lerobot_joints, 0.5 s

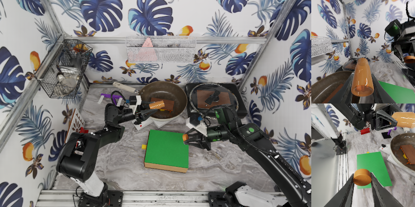R joints 28 62 65 -52 -44 -32, 189 -81 279, 9 83 -55, 97 -19 -13, 34. L joints -11 95 44 71 59 -14, 342 61 294, 23 -96 18, -97 -25 -6, 34. Camera -122 54 902, 62 0 -78, 0 -100 1
{"right_j1.pos": 27.5, "right_j2.pos": 62.5, "right_j3.pos": 64.6, "right_j4.pos": -51.8, "right_j5.pos": -44.4, "right_j6.pos": -31.8, "right_grip.pos": 36, "left_j1.pos": -11.4, "left_j2.pos": 94.6, "left_j3.pos": 44.3, "left_j4.pos": 71.5, "left_j5.pos": 59.4, "left_j6.pos": -14.2, "left_grip.pos": 36}

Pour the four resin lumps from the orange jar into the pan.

{"right_j1.pos": 24.2, "right_j2.pos": 59.6, "right_j3.pos": 60.6, "right_j4.pos": -57.9, "right_j5.pos": -37.0, "right_j6.pos": -27.3, "right_grip.pos": 0, "left_j1.pos": -8.9, "left_j2.pos": 107.4, "left_j3.pos": 54.2, "left_j4.pos": 71.4, "left_j5.pos": 59.8, "left_j6.pos": -14.9, "left_grip.pos": 0}
